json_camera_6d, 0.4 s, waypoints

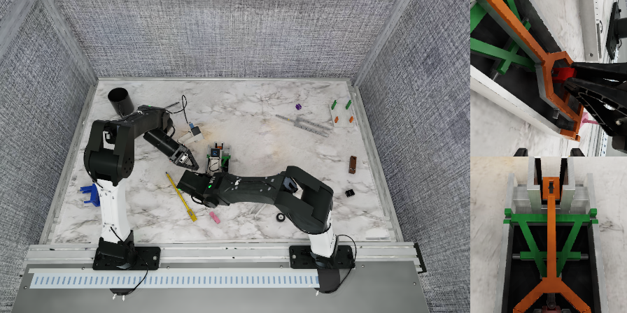R -64 63 953, 2 -28 96, 100 4 -1, 13. L -140 35 956, 74 61 27, 30 5 -95, 28. Camera 923, 2 -48 -87
{"right": {"position": [-0.064, 0.063, 0.953], "rotation": [0.038, -0.960, -0.279, 0.999, 0.042, -0.008], "gripper": 0.013}, "left": {"position": [-0.140, 0.035, 0.956], "rotation": [0.597, -0.788, 0.150, 0.302, 0.047, -0.952], "gripper": 0.028}}

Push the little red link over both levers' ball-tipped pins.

{"right": {"position": [-0.065, 0.063, 0.955], "rotation": [0.040, -0.961, -0.272, 0.999, 0.043, -0.008], "gripper": 0.000}, "left": {"position": [-0.140, 0.035, 0.956], "rotation": [0.597, -0.788, 0.148, 0.302, 0.049, -0.952], "gripper": 0.028}}
